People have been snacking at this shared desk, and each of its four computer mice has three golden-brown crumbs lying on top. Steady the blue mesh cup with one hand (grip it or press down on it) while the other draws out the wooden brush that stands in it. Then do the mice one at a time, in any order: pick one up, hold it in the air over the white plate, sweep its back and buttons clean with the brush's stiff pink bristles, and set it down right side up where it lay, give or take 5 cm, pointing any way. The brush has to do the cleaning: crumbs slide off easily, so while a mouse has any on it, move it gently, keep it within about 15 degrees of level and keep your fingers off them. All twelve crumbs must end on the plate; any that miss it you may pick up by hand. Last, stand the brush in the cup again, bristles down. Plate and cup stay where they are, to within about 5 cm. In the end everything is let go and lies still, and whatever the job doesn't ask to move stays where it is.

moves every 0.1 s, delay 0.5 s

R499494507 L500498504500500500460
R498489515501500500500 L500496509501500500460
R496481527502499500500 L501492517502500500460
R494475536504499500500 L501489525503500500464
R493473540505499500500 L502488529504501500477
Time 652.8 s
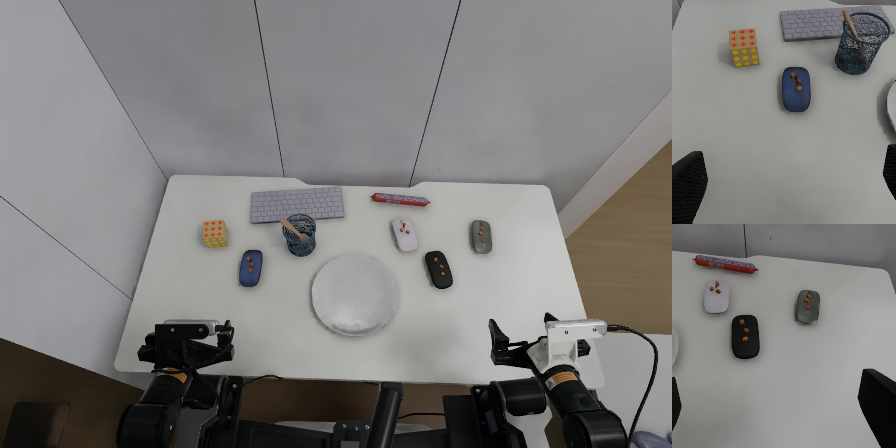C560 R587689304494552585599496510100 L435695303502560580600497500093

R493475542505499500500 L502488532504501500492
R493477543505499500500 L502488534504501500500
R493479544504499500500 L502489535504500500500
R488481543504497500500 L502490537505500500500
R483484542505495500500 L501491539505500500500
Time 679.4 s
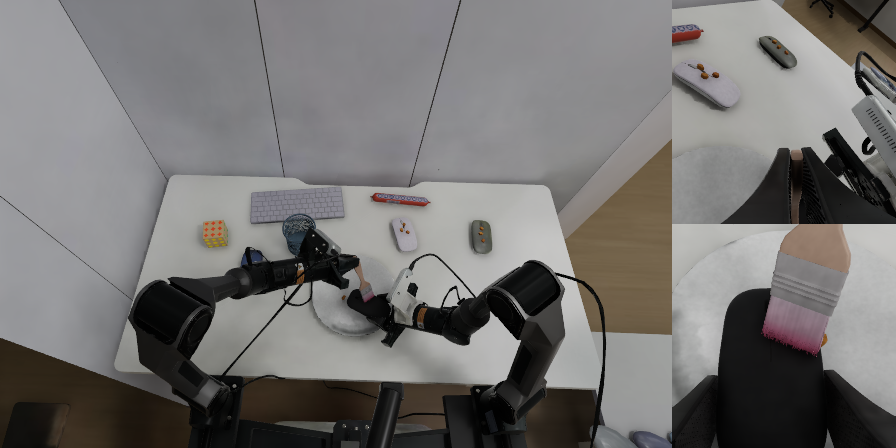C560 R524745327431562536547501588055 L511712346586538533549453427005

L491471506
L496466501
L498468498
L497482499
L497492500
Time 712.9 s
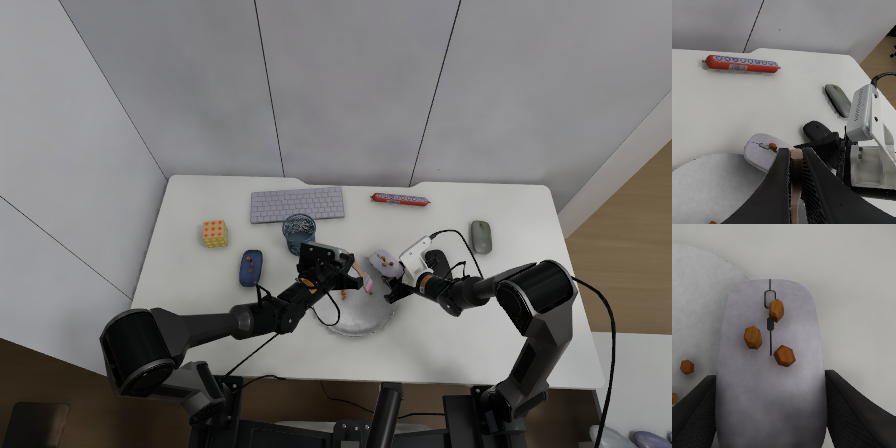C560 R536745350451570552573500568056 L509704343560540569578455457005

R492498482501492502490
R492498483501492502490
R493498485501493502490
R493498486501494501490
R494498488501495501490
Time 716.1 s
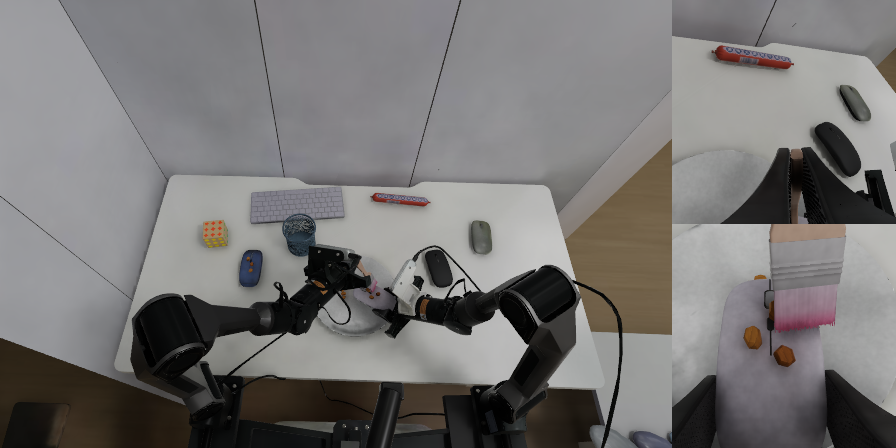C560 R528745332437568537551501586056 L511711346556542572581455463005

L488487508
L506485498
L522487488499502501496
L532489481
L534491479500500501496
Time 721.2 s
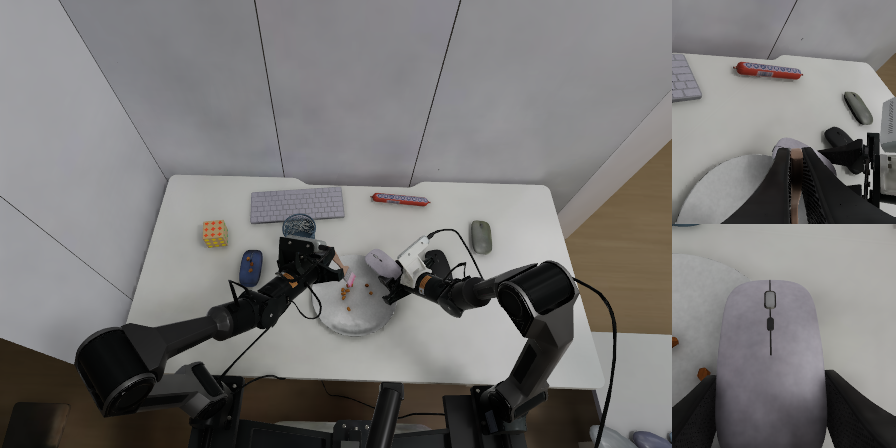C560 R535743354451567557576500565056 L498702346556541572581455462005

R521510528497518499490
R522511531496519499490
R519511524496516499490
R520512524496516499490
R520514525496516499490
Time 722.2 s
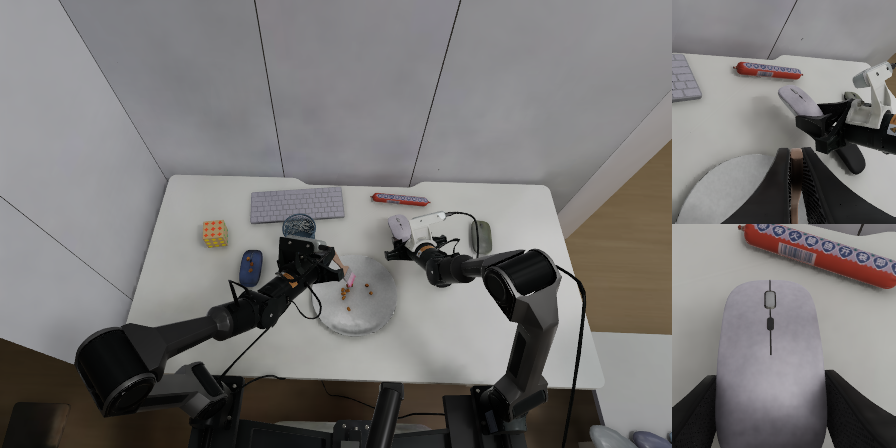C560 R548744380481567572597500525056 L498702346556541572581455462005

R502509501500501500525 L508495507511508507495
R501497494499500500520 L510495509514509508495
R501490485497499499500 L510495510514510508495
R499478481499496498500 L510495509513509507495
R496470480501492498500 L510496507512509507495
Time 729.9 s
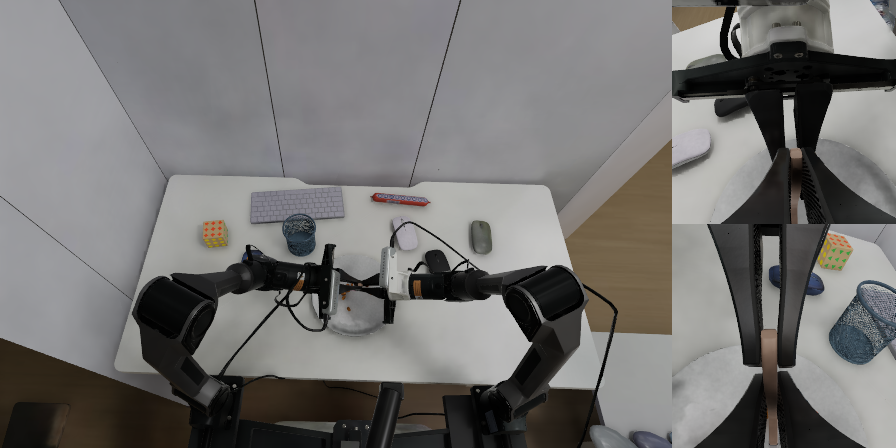C560 R512725334412544517505474596005 L514716331589546506493528404005

hold
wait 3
L496498500
L492496500
L480490500499498499500
L469484499499497499500
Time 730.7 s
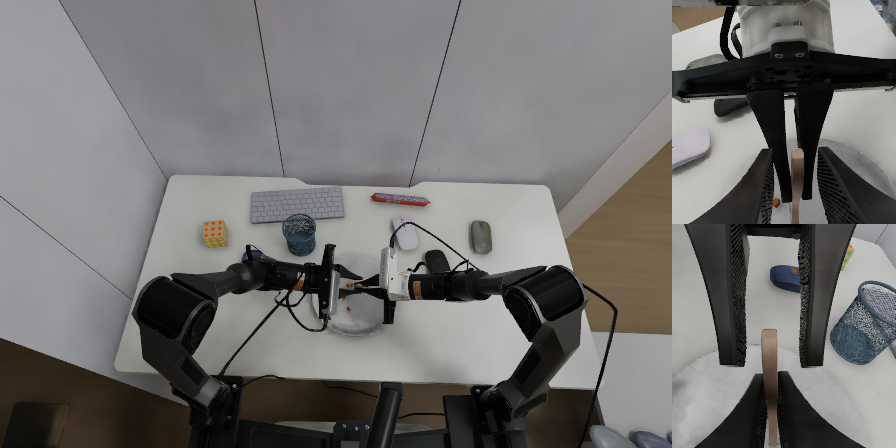C560 R512726334412544516504473596005 L514716331589546506492528404024

L473486497498498499500
L479491503496492497500
L485495510495486495500
R500499501498501500496 L486497517494481493500
R501498502496503501496 L486498523493477492500
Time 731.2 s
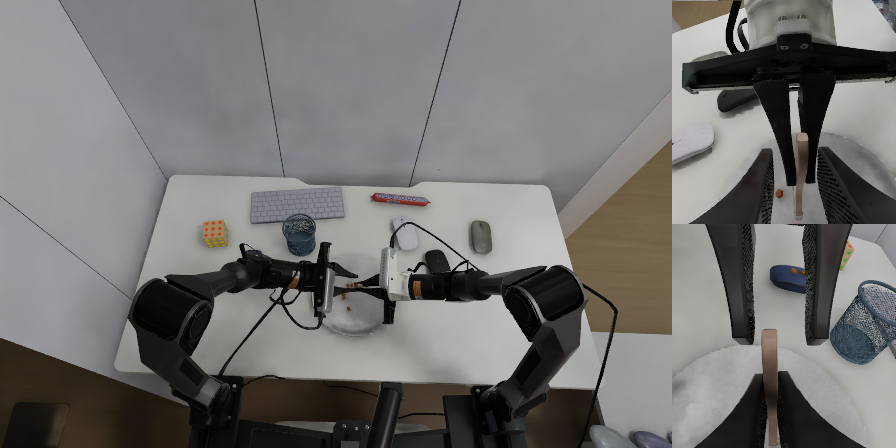C560 R512726334412544516505474596005 L509714332589546508494528404024

R501495504492506502496 L484500525494476492500
R501492506490509502496 L481503526494475494500
R502490508488511503496 L477506525494475495540
R502490508487512503496 L474509524494475497540
R502490508487512503496 L470512523493474497540
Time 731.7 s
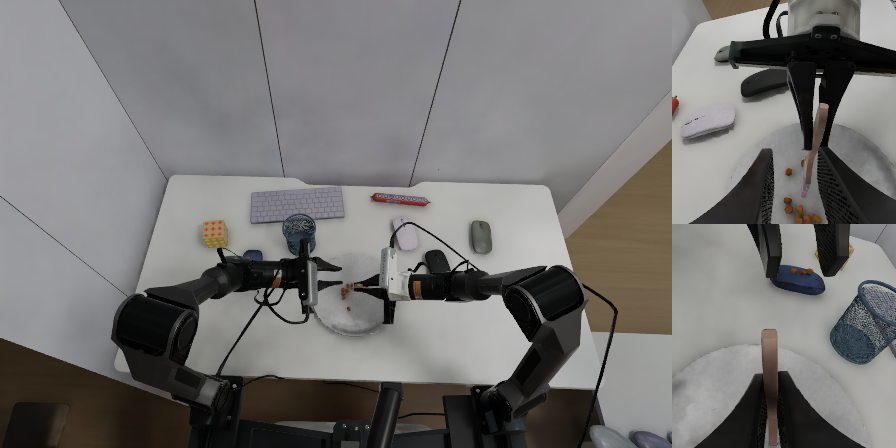C560 R512725334412544517506476597005 L502711338589540523516520403024

R502490507487512503496 L468513521493474498521
R502490507487511503496 L465516519493474499509
R503490507487511503496 L463518516492475500500
R503490507487511504496 L461520512492475501500
R502489507487511504496 L459522509492475501500
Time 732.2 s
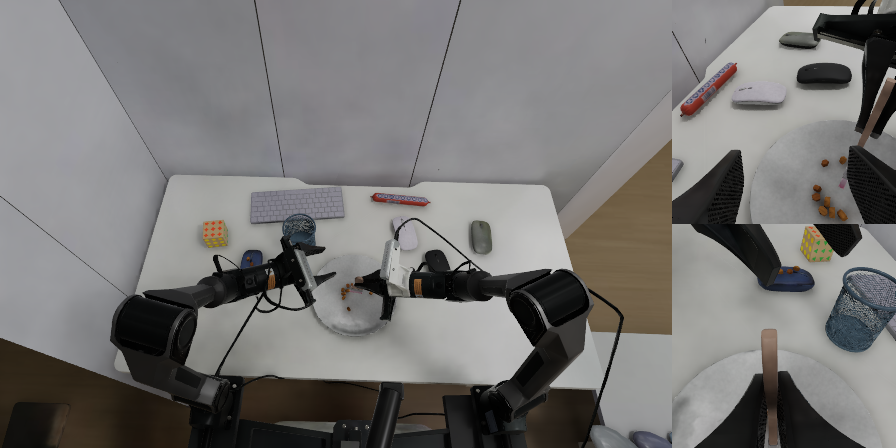C560 R512722336413544521519491598005 L494714346581538545544510411071

R502489507488512504496 L457523506491475502500
R502489507488512504496 L456524504491476503500
R502491506492508503496 L469519501493483502500
R502492506492508504496 L469519497493484502500
R502491506491508504496 L465522495492482503500
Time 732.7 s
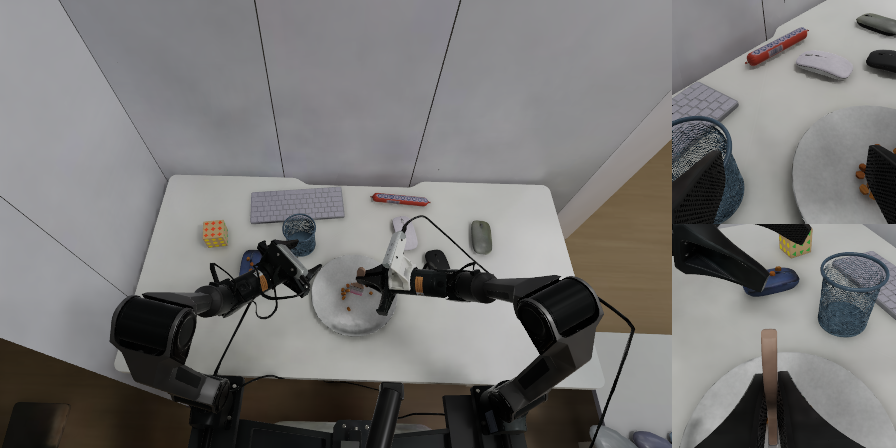C560 R513719338414544527535512593005 L479721353560543567574501433079

R502492505493507503496 L471520495493485503500
R502491505492508503496 L468522492491484503500
R502490506492508504496 L465525488490483504500
R502491505493507503496 L470523488491486503500
R502491505493507504496 L468524486491485504500
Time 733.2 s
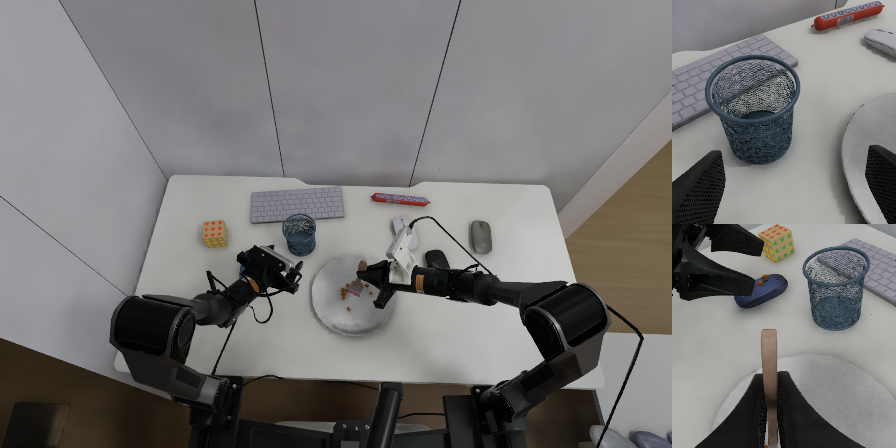C560 R514716340415543531544524587005 L468726354543550575588497452079

R502491506493507504496 L468524485491485504500
R502491506493507504496 L469523484491486504500
R500492504495506503496 L473521485491487503500
R499493503496505502496 L477518487492489503500
R498495502498504501496 L480516488493491502500
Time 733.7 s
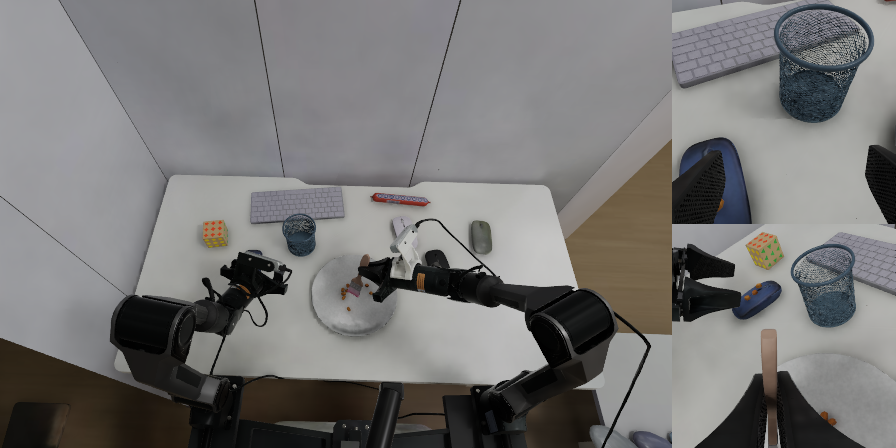C560 R514714341416543534551538578005 L455734352524558578596497473079

R498496502498503501496 L483515488494492502500
R499496503 L486514488494494502500
R499496503 L489511491495495502500
R498496502 L492510494497497502500
R496497501 L494512496497498502500
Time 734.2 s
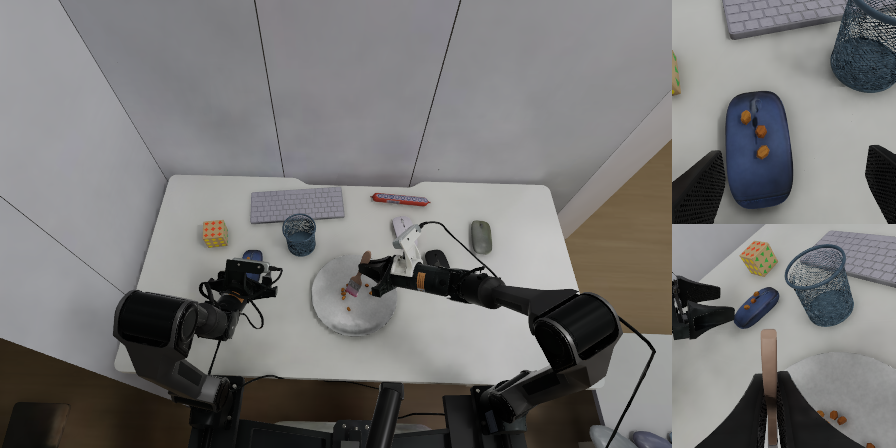C560 R514713341417542536554545571005 L446739349510564576599498489079

R495498501 L494512499497498501500
R494498500 L494510500
R496499501 L496507501
R498500502 L499503502
R500500503
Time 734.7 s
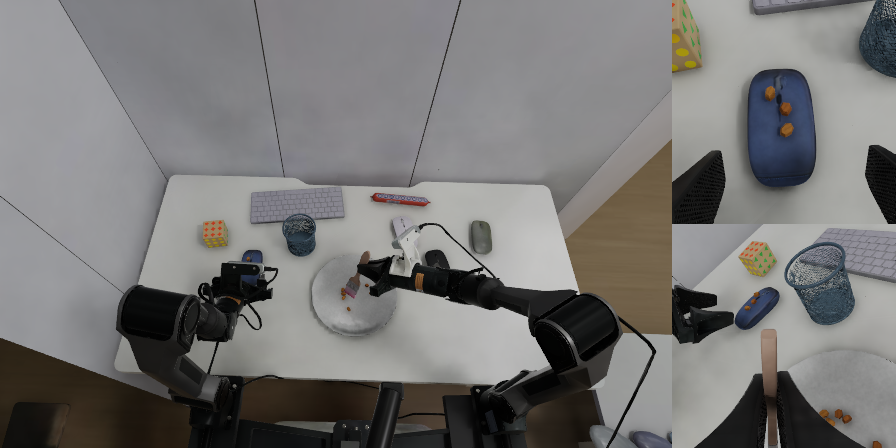C560 R513713341417542537555546570005 L443742347505567574600499493079

R500500502
R500500502
R500501502
R500500502
R500499502
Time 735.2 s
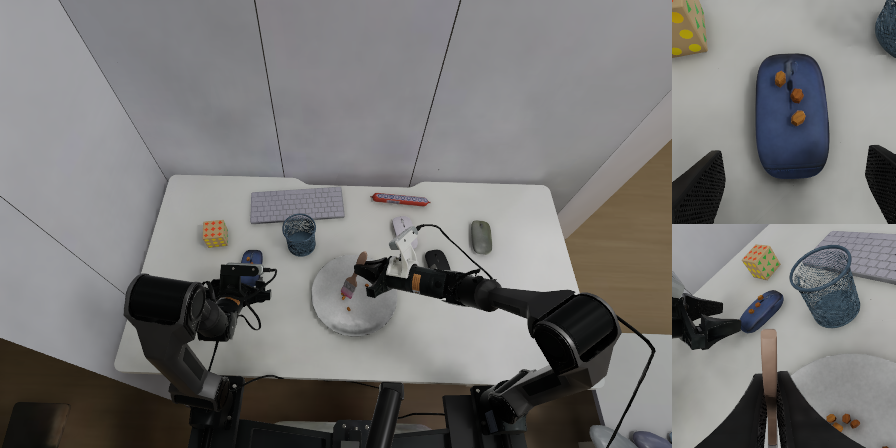C560 R512712341417542537554546570005 L442745347503569572600500495079

R499499502
hold
hold
hold
hold
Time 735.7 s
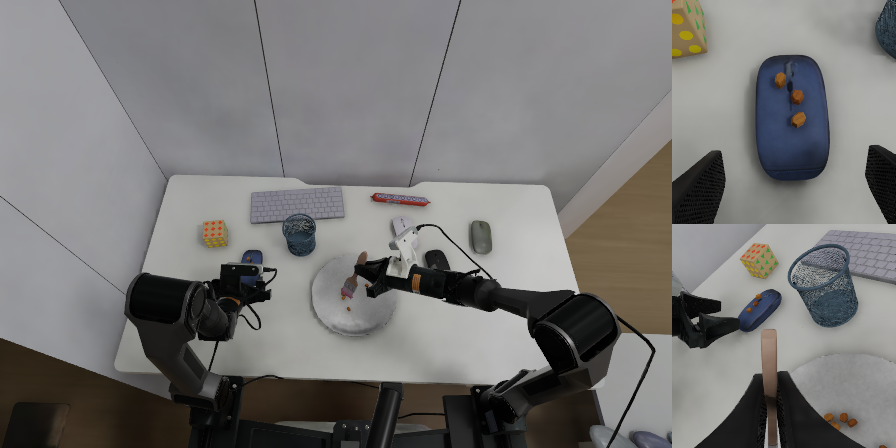C560 R512712341417542538555546570005 L442745347503569572600500495079

L500504505
L500509510
L501519519
L501526525
L501523521502500500500
L500517514
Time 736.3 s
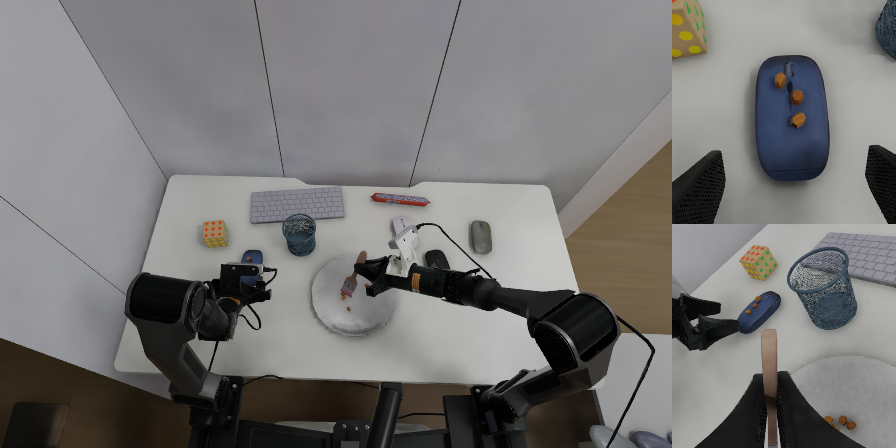C560 R512712341417542538555545570005 L442745347503569572600500495079

L499508506501500500491
L499503503501499500491
L499500501500499500495
hold
hold
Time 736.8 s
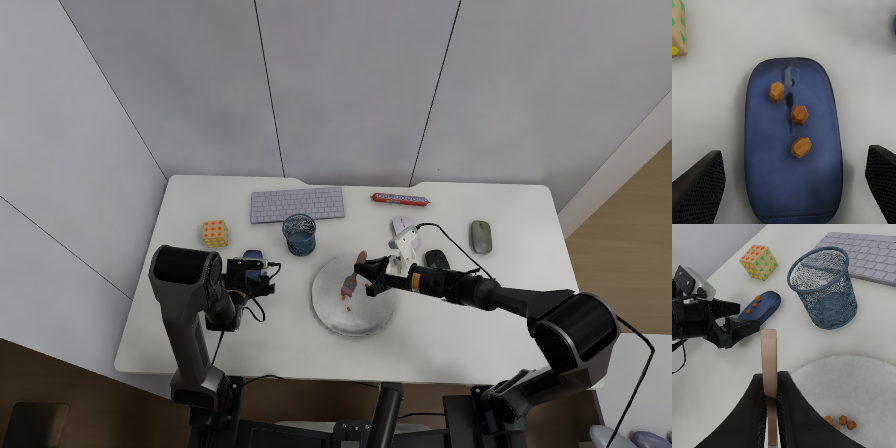C560 R512712341417542538555545570005 L442754355504569573600500495079

hold
L499500499500500500490
L499500499500500500490
L499500499500500500495
hold
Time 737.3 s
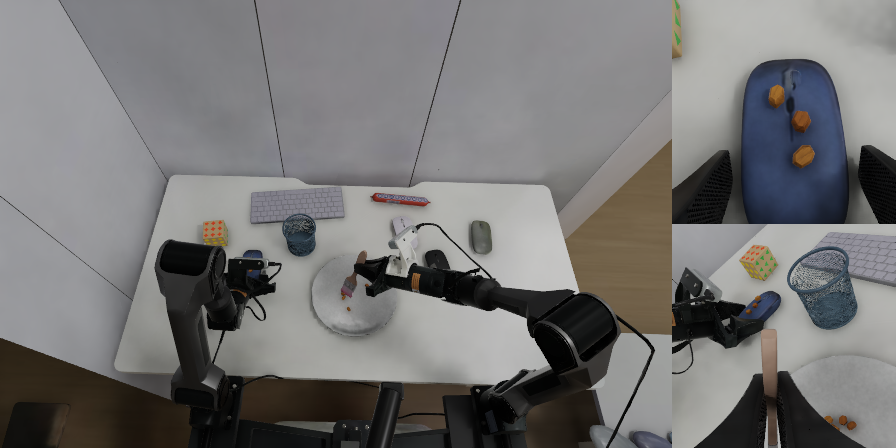C560 R512712341417542538555545570005 L442755356504568573600500495071

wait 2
L500500499500500500460
L500500499500500500460
L500500500500500500460
L501500500500500500460
L500500500500500500460
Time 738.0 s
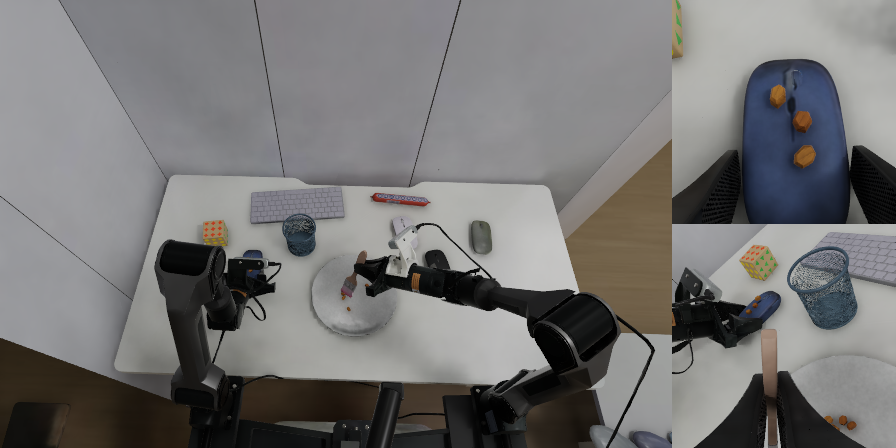C560 R512712341417542538555545570005 L442755356503568573600500495059

L500495499
L500490499
L503478499500501500490
L505469498499502500490
L513473494498507501490
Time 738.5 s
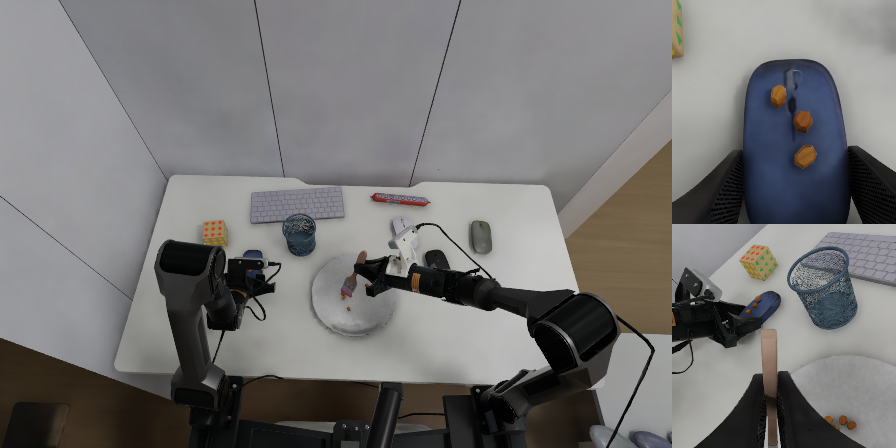C560 R512712341417542538555545570005 L442754356504568573600500495056

L520481491498511502490
L532490489498516502490
L540496487499521501490
L532499489499517501490
L534499488500517501490
L538498487500518501490
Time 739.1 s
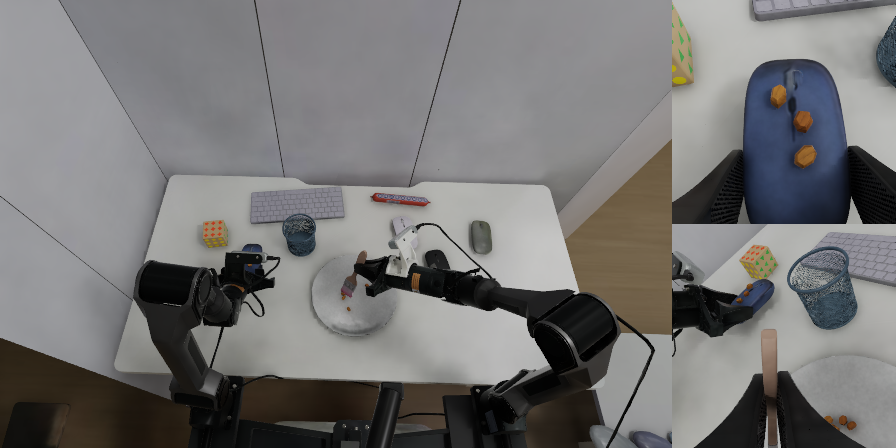C560 R512712341417542538555545570005 L445745355507568573600499492056

L533498489500516500490
L535498487501518500490
L538498485500519500490
L534498487500517501490
L535498485501518500490
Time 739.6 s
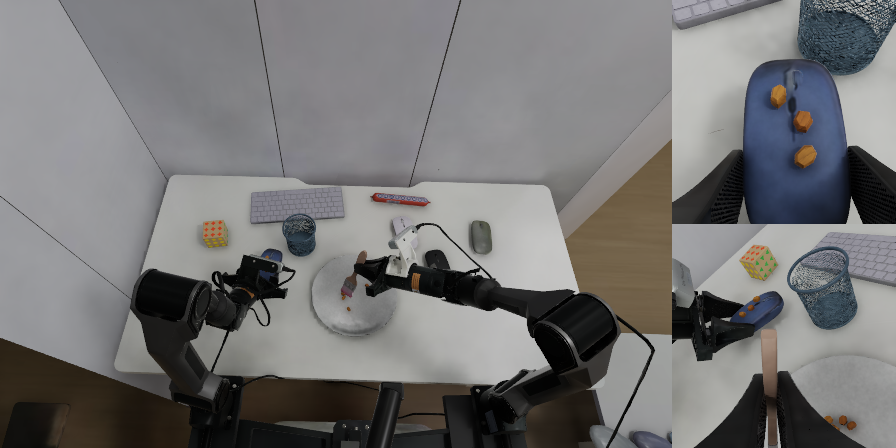C560 R512712341417542538555545570005 L459744350525569568594500466056

L538498484501519500490
L534497487501517500490
L535497485501518500490
L538498484501519500490
L532499486500516501490
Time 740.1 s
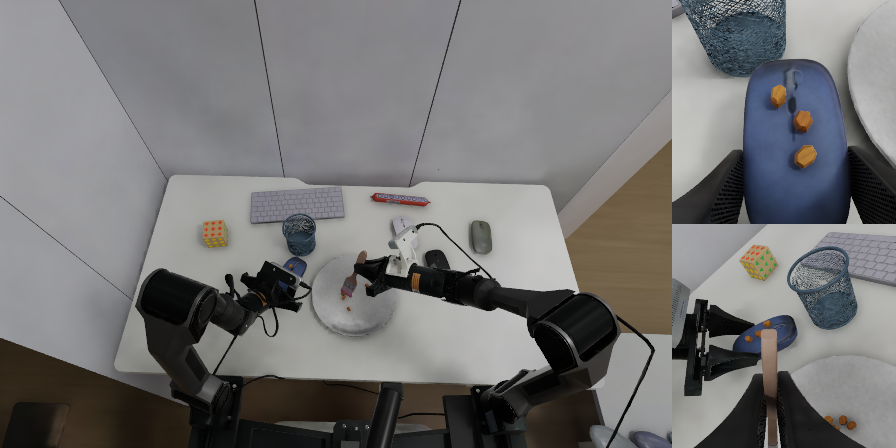C560 R512712341417542538555545570005 L472744344540569560584500445056

L531500485500516501490
L529501485500516501490
L529501485500516501490
L521501489500512501490
L518502491500510501490
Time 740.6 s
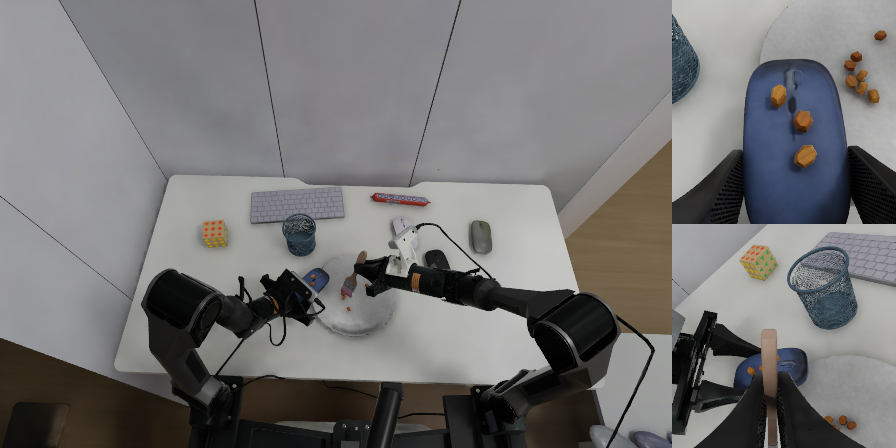C560 R512712341417542538555545570005 L485743337553568551569500428056

L516502492500508501490
L515502493500508501490
L513501494500507501490
L512501495500507501490
L510501496500506501490
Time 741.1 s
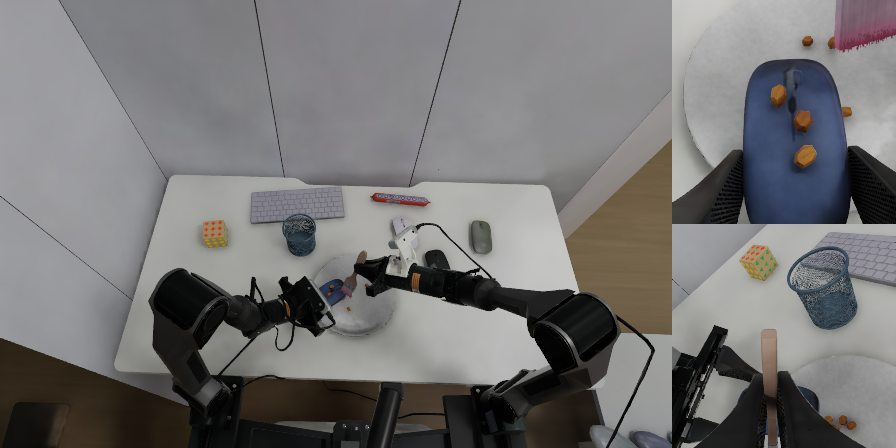C560 R512712341417542538555545570005 L494744331561568540555500416056

L510501496500505501490
L510501496501505501490
L510501496501505501490
L507501498501504501490
L505500500
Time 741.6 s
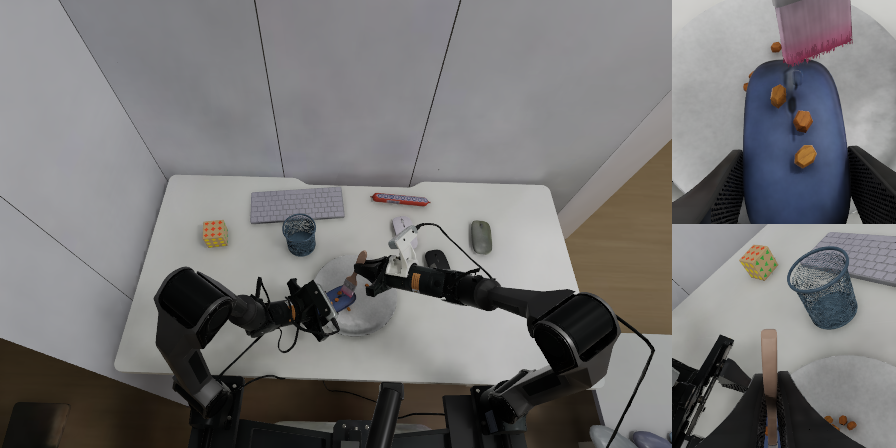C560 R512712341417542538555545570005 L498744329564568535548500412056

L504500501
L504500501
L503500501
L503500501
L502501501
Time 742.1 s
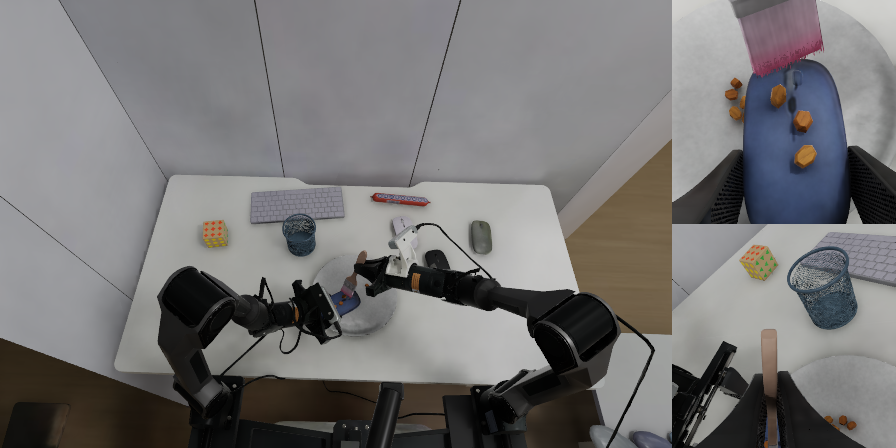C560 R512712341417542538555545570005 L500744327566568532545500410056

hold
hold
hold
hold
hold
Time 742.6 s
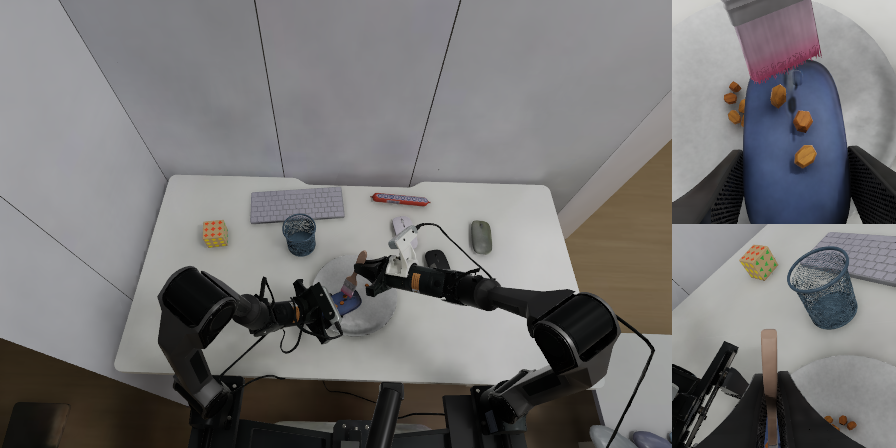C560 R512712341417542538555545570005 L500744328566568532544500410056

R505501497501501501495
R510502494501501502495
R514511490
R515517487
R510516492
R506516497
R495507504
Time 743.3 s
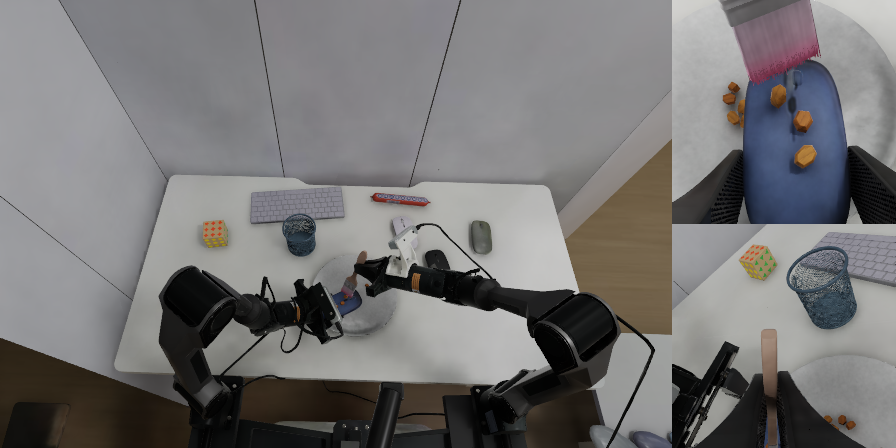C560 R512713340418542538555545570005 L500744328565568532543501410056

R487501509500501501495
R485498512
R486500513500499500495
R499502517500500500495
R510503521500500501495
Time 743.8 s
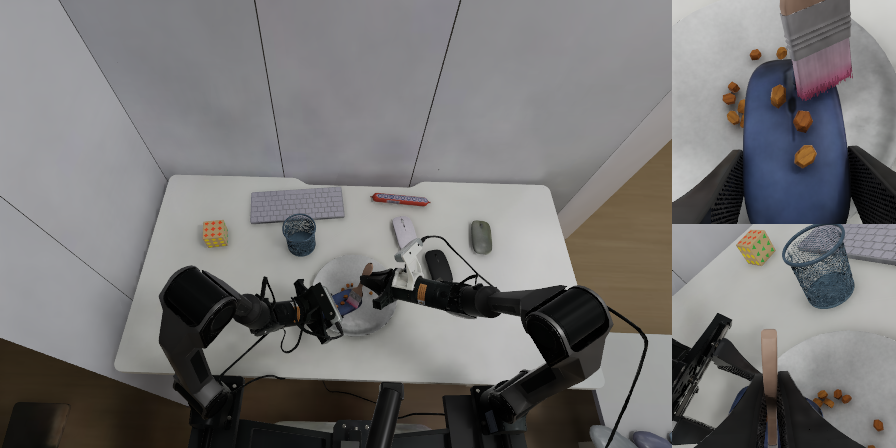C560 R515720338417541538555546570005 L500744328565569532543501410056

R517505523
R518505522
R514493517501500501495
R511483513
R497482495
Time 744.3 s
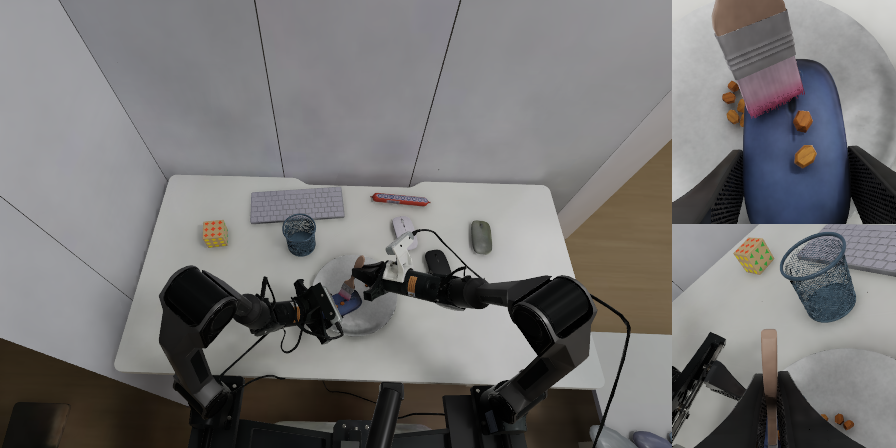C560 R513721345417541538555545570005 L500744328565569532543500410056

R486484480
R485490478
R482493475
R480493473
R476491469
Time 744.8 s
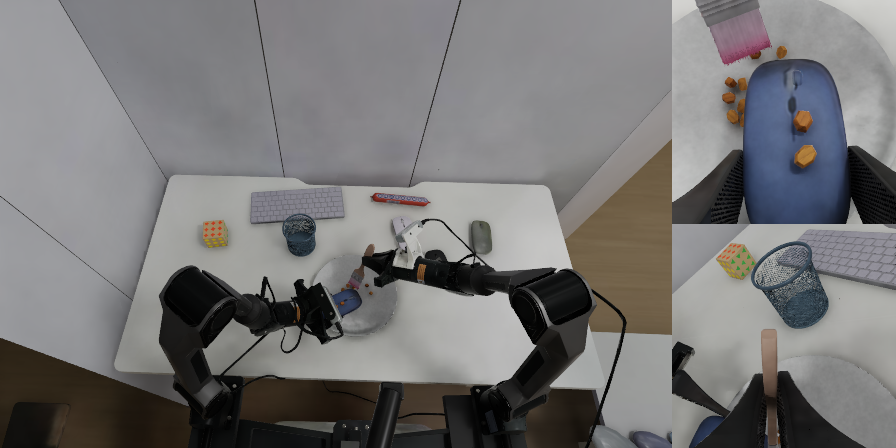C560 R517719350417541538555545570005 L500744328565569532543500410056

R484493478
R487499483500501500495
R487506484500500501495
R491512488
R496519493
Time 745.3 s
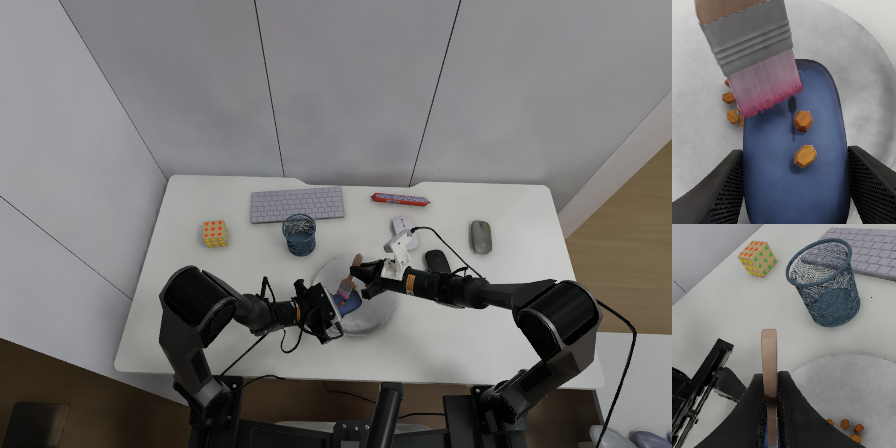C560 R507716339417541538554545571005 L500744328565569532543500410056

R506511502
R514501507501501502495
R520496512
R523496513
R522498515
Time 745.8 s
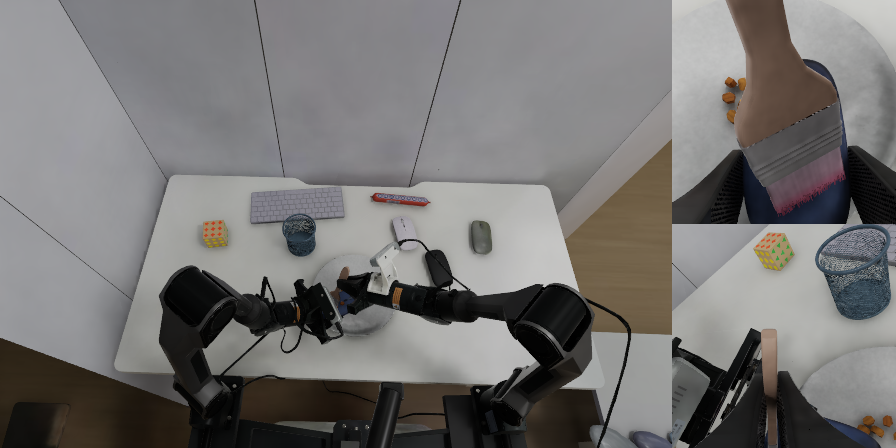C560 R502720334417541538555545570005 L500744328565569532543500410056

R520500517
R520501518
R519502518
R518504518
R516504518
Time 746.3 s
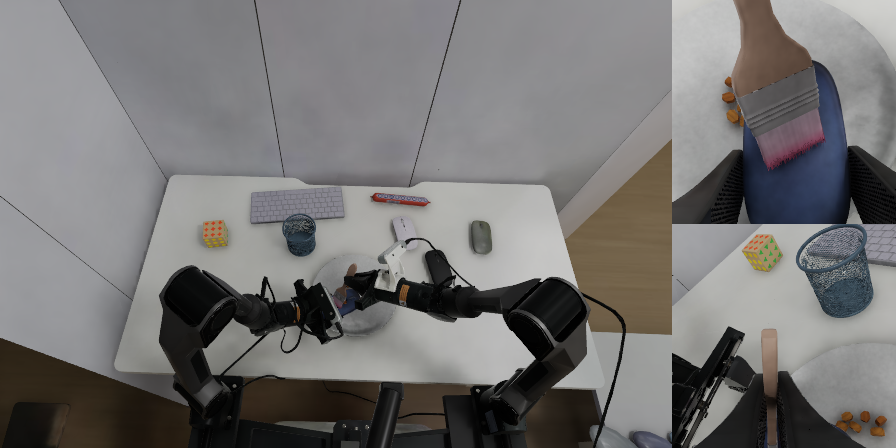C560 R508720338417540539555546570005 L500744328565569532543500410056

R515501518
R514497517
R511481511500499500495
R507467504
R503463499
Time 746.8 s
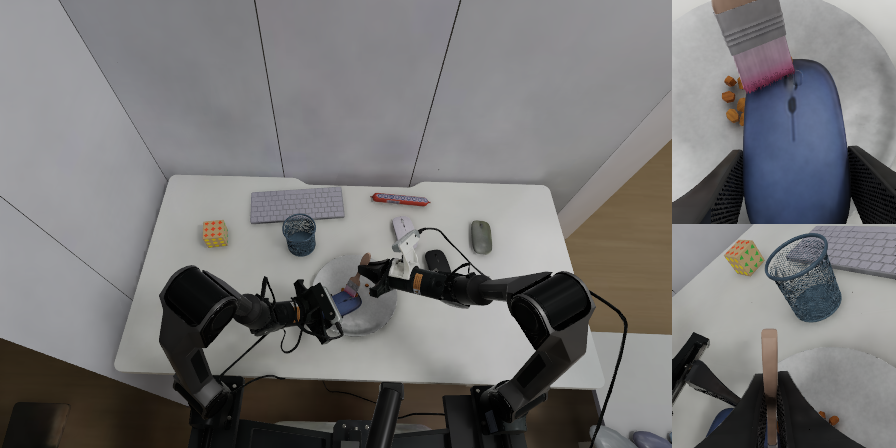C560 R516722346417540539555546570005 L500745328565569532543500410056

R501467496500500499496
R502480497
R502490498
R501495498
R501496499
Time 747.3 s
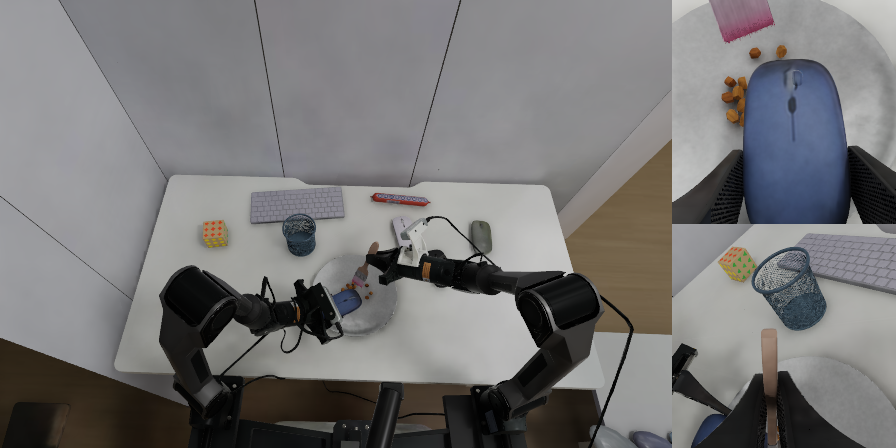C560 R519715350417541538554546570005 L500744328565569532543500410056

R500495499
R500495499
R500496499
R500498500
hold
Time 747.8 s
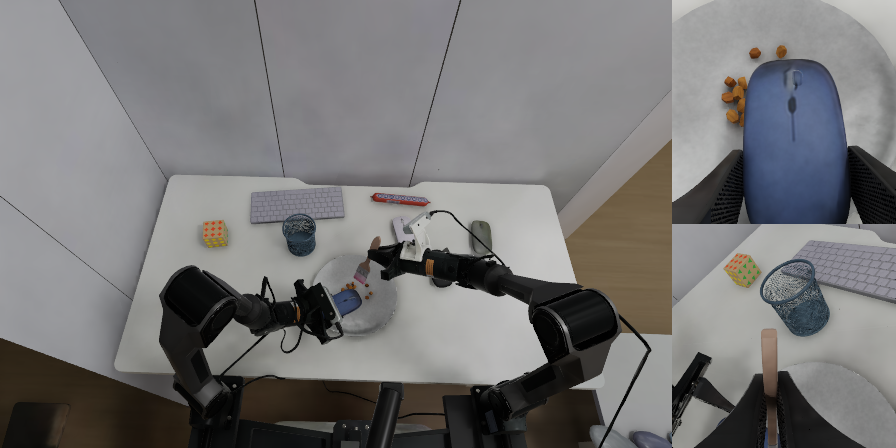C560 R520711350418542538555546569005 L500744328565569532543500410056

hold
hold
L492497506500495499490
L484495512501490498490
L472496518501484499490
